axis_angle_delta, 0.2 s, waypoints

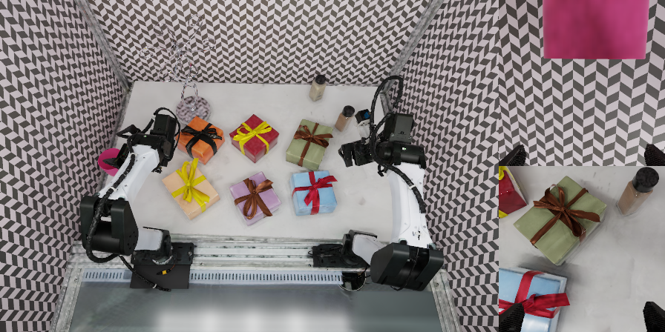R 283 -302 232, 57 18 -80, 31 -95 0, 93. L 267 433 243, 21 95 -25, -98 21 -1, 93. Camera -184 20 1004, 46 0 -89, 1 -100 0

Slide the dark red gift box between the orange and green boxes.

done
